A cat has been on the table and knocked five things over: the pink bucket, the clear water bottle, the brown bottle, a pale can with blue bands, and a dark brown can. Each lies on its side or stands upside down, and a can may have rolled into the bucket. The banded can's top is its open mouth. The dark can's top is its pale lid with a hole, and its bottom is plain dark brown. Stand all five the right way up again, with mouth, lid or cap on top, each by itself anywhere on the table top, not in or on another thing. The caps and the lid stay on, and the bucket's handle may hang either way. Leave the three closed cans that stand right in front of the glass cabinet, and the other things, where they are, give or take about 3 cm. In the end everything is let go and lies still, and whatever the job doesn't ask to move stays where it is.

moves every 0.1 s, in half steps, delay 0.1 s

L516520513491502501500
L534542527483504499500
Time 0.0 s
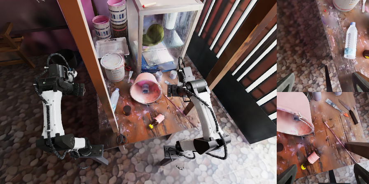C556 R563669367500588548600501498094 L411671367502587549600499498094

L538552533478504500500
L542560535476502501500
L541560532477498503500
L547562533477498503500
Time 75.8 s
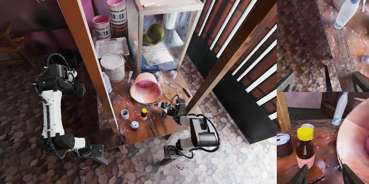C556 R535715363408523532528479594056 L411671367502587549600498498094

R517448563530534465500
R510446565530534465500
R507442566532534464500
R506436570535536463500
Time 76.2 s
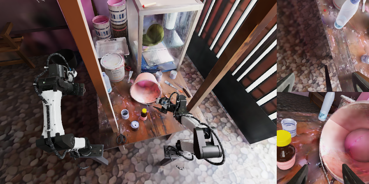C556 R536708370419531549537462585056 L411671367502587549600498498094

R509428573537538463500
R510424576538540461500
R515420578538540461500
R516416576538540461500
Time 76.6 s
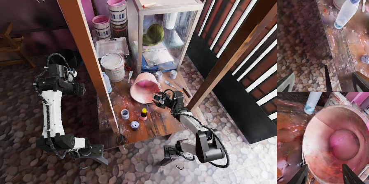C556 R534701379433536565540444572056 L411671367502587549600498498094

R521416576538540461500
R520422573535540458500
R518426572533542457500
R517444553524532469500
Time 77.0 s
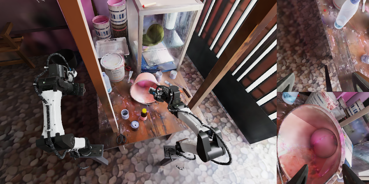C556 R534691389450534580538427556056 L411671367502587549600498498094

R519458534517522479500
R520470519512516488500
R512470514509510493500
R504468510510506496500
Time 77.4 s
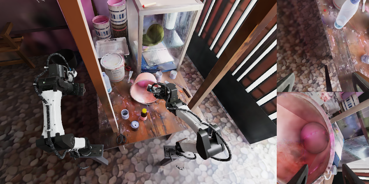C556 R535689393462535585535420549056 L411671367502587549600498498094

R500466511510504498500
R499468508509502499500
R498478506506500500500
R499490502
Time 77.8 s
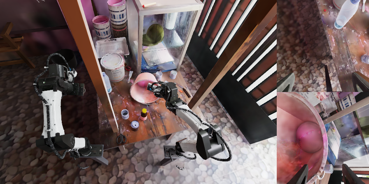C556 R536686394464533587535418545056 L411671367502587549600498498094

R498496499
R498496499
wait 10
R488502519
R476508538502498501500
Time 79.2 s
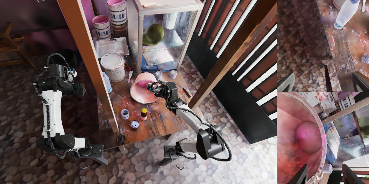C556 R536686394464533587535418545056 L411671367502587549600498498094

R470516557
R470524563
R474518558
R478510554
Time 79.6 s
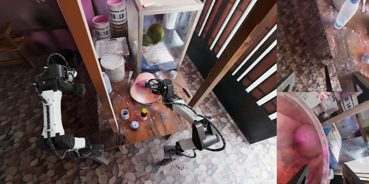C556 R532689402463534587534418547056 L411671367502587549600498498094

R482504544506500502500
R485504535
R491504522504500502487
R496502514504500502487
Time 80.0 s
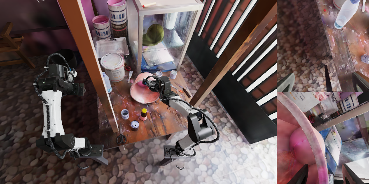C556 R529690408463533587534418546053 L411671367502587549600498498094

R499502508502500501493
R499504508
R500504506
R500506506
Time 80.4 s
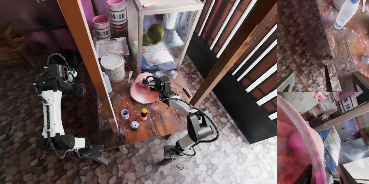C556 R528690409463532587534417545043 L411671367502587549600498498094

R500506504500500500488
R500504504500500500488
R501502503502500501493
hold
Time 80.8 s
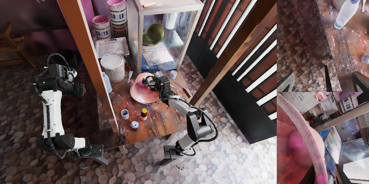C556 R528691409463532587534418545032 L411671367502587549600498498094

hold
hold
R503504499498500499469
R503504499498500499469
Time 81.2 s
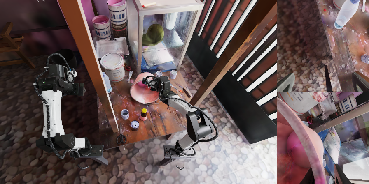C556 R528690410463531587534417544021 L411671367502587549600498498094

R501502498498500499490
R501498498499500502490
R501498498499500502490
R502472496
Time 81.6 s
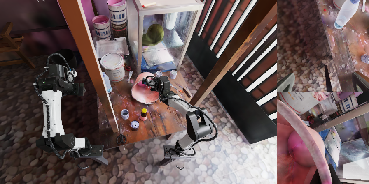C556 R528691410463532587534417545011 L411671367502587549600498498094

R500446494
R506424496491504507490
R511404500484508513490
R519412501478516521490
R523434501471522527490
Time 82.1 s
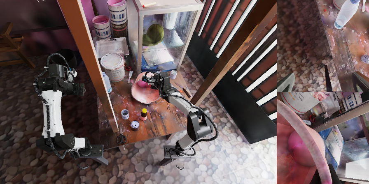C556 R528685411464538585535421550011 L411671367502587549600498498094

R535472499464528530490
R539500499457532530490
R540514503455534529490
R539520505454536528490
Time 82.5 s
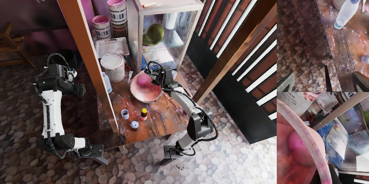C556 R531679412468547582550434557011 L411671367502587549600498498094

R543520505454538528490
R546516504455538529490
R546518504455538529490
R542522502454538528490
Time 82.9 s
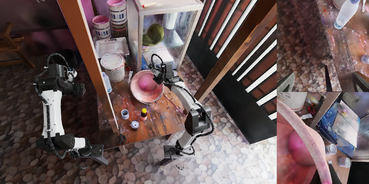C556 R537682415475561575566453559011 L411671367502587549600498498094

R533528499453536530490
R525532493452532532490
R515536485449530533490
R508538482449530533490
